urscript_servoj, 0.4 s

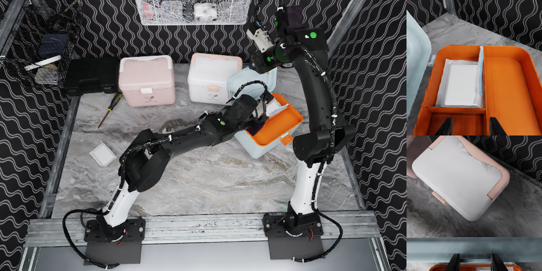R joints 11 120 141 -77 -13 -18, 477 -178 295, 49 32 -81, 54 -84 -1, 31. L joints -55 126 99 -2 1 1, 360 -216 158, 48 -73 -49, -83 -55 0, 39. Camera -99 17 897, 46 -2 -89, -3 -100 1
servoj([0.1882, 2.0909, 2.4628, -1.3478, -0.2205, -0.3166]) # right
rq_move(174) # right
servoj([-0.9562, 2.1930, 1.7254, -0.0337, 0.0247, 0.0134]) # left
rq_move(152) # left

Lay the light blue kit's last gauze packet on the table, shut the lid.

rq_move(183) # right
servoj([-0.9539, 2.2071, 1.7555, -0.0010, 0.0366, 0.0175]) # left
rq_move(150) # left
